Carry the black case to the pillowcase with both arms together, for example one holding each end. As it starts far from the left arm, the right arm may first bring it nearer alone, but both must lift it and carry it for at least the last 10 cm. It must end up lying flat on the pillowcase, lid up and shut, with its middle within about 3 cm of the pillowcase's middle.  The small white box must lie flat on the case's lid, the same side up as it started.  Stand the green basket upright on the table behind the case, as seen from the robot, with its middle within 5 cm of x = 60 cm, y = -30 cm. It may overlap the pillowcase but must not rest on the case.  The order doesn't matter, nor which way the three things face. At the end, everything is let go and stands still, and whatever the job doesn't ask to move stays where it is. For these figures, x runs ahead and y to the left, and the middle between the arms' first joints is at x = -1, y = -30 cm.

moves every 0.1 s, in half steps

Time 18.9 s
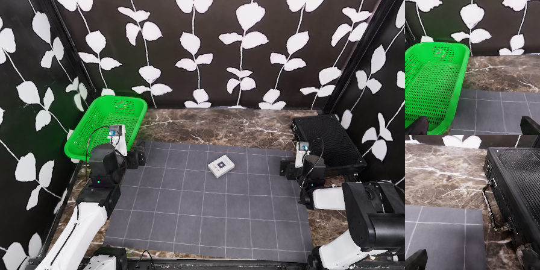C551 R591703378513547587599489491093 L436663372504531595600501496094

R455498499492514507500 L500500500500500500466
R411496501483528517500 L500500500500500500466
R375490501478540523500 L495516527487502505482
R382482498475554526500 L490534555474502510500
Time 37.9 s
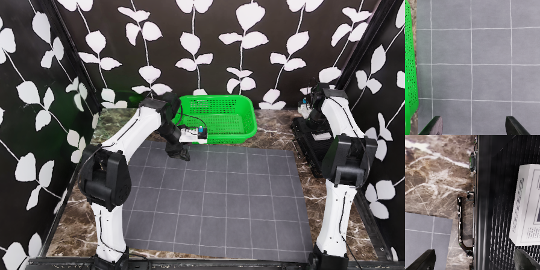C551 R606697403509598518599489512076 L486684374544590498490503401064

R481490477492508490500 L463470445505498519500
R480490480492506490500 L465468457507496519500
R486492480493506492500 L466472466506496517500
R491494480491506493500 L469476467504496518500
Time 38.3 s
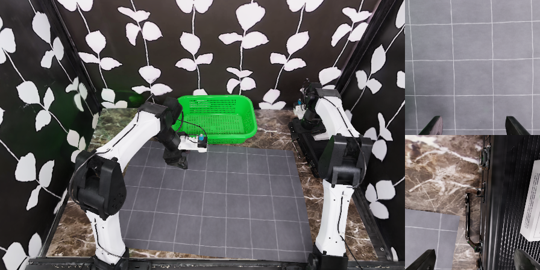C551 R602697402512598515598487512076 L484683366539592495488499401064

R493494481494506494500 L468478471505496515500
R494494483494506494500 L470476475507496514500
R493496488495504493500 L469474479507496512500
R496494489496504495500 L475472490509496512500
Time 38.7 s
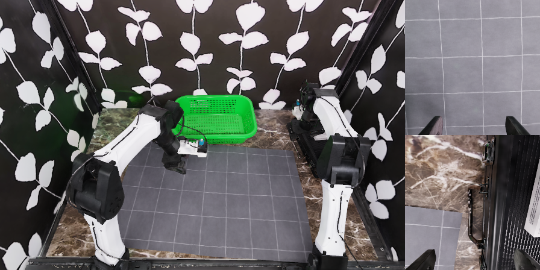C551 R601697401513598513598486511076 L483684361536593492487496401064

R496496489494504496500 L475474490509496512500
R495498487494504494500 L474476488509496512500
R493498488494504494500 L474476486509496512500
R491502488494504494500 L472474487510494509500
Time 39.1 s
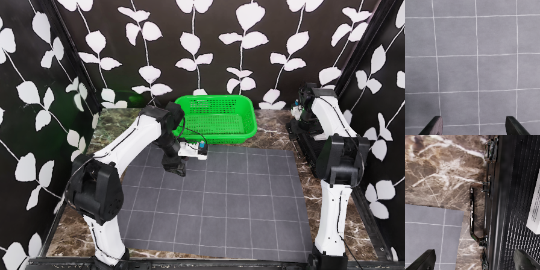C551 R600697401514598512598485511076 L483684359534593490487495401064

R494502489494504496500 L474474493510494509500
R499502492496504495500 L476474498512496509500
R504502492496504495500 L478474504512496509500
R504502492496504495500 L478474504512496509500
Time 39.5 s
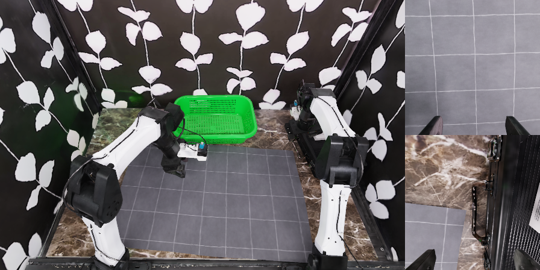C551 R599697400514598511598484511076 L482684358534594490487494401064

R502502493496504495500 L478474504511496507500
R502502493497504497500 L479474506511496507500
R502502493497504497500 L479474506511496507500
R502502493497504497500 L479474506511496507500
R502502493497502497500 L479474506511496507500
R502502493 L479474506511496507500
R502502493 L482474504510496505500
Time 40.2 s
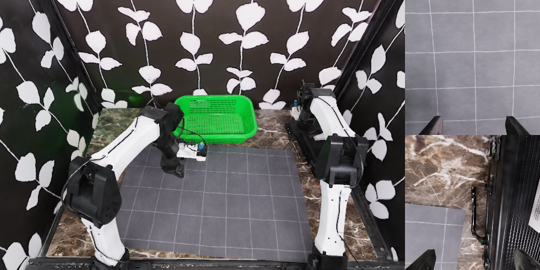C551 R599697400515598511598484511076 L481683358532594491488495401064

R502502493 L487480505510498503500
R502502493 L494488506507498502500
R502502493 L498496507
R502502493 L498498507
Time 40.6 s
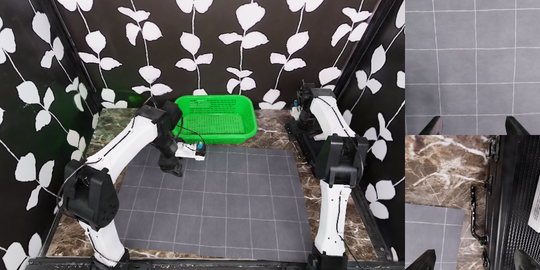C551 R599697400515598511598484511076 L480681357531595494488498401064

R500502494 L498498507
R500502494 L498498507
R498502494 L499498504
R499502496 L500498506
R499502496 L499498504
R499502496 L499496504
R499502496 L499498504
L499498504
R501502496 L499498504
L499498504
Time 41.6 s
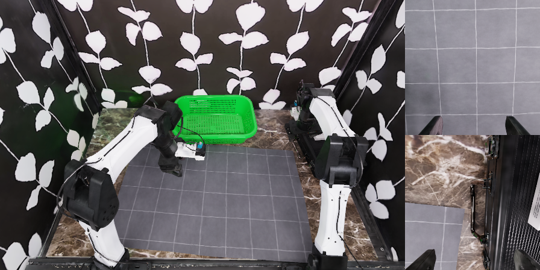C551 R599697400516598510598483510076 L480681358531595495488498401064

R501502496498502501460 L501498504
R501502496498502501460 L501498504
R501502497498502501464 L501498504
R499502498498500501485 L501498504
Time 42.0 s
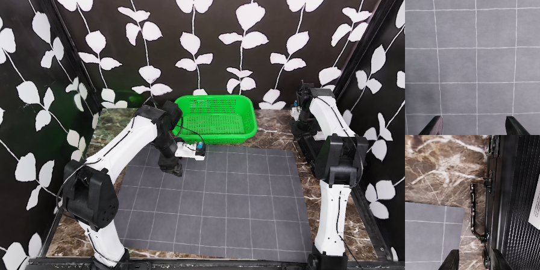C551 R599697399516598510598483510027 L480681358531595495489498401064

R499502498498500501492 L501500504
L501500504
L502498506
L501498504
R503528509 L501498504
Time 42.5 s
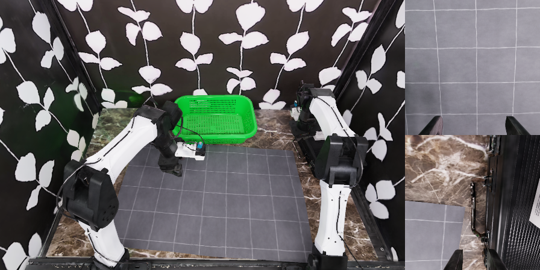C551 R599697399516598509598483510023 L480681358531595495489498401064

R509554518500498500500 L501500504
R510572522 L501498504
R513578523500496500500 L501500504
R514570520 L501498504
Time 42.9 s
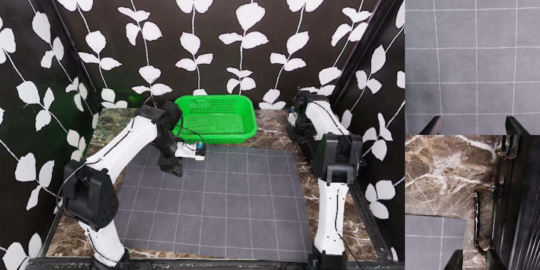C551 R599706400516598507598483510023 L480681358531595495489498401064

R514558520506496500500 L501500504
R512536515506496500500 L501500504
R514532514506496500500 L501500504
R516530515506498500500 L501498504
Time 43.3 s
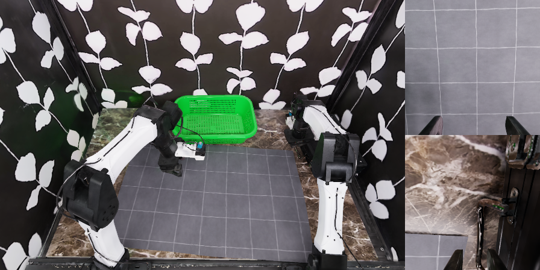C551 R600713402516598508598483511023 L480681358531595495489498401064

R517534511 L501498504
R515530507 L501500504
R513526506 L501500504
R512524504 L501498504
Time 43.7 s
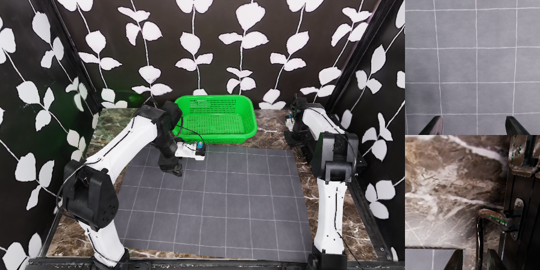C551 R601717403516598509598483511023 L480681358531595495489498401064

R512524504 L501500504
R512526504 L501500504
R511526502 L501500504
R513524502 L501500504
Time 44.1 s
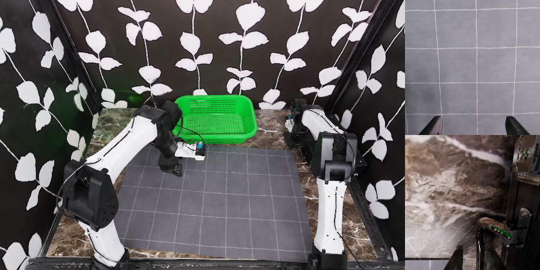C551 R601720404516598510598483511023 L480681358531595495489499401064

R512518498 L501500504
R512518498
R511518496
R511518496
R511518496
R511518496
R511518496
